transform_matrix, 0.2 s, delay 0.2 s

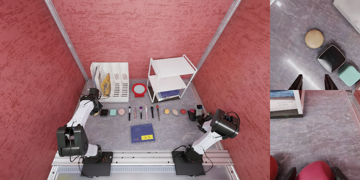R 344 -453 21, 89 11 -44, 12 -99 0, 53. L 300 361 127, 24 25 -94, 72 -69 0, 32. Camera -110 58 884, 63 -1 -78, -1 -100 0
right matrix: 0.439 0.119 0.891 0.344 0.052 -0.993 0.107 -0.453 0.897 0.000 -0.442 0.021; gripper: 0.053
left matrix: 0.651 0.720 0.241 0.300 0.677 -0.694 0.245 0.361 0.344 0.004 -0.939 0.127; gripper: 0.032

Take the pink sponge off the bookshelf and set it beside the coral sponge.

right matrix: 0.485 0.111 0.867 0.330 0.009 -0.992 0.122 -0.448 0.874 -0.051 -0.483 0.046; gripper: 0.054
left matrix: 0.650 0.720 0.242 0.300 0.677 -0.694 0.244 0.360 0.344 0.005 -0.939 0.127
